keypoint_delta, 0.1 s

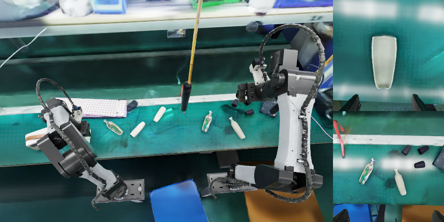R 318 581 385, -3 89 45, 100 -1 8, 93. L -405 820 311, 0 100 1, 99 0 14, 59. Camera 895, 0 88 48, 100 0 0

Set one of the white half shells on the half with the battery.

R500500500 L499507497498499493506501496
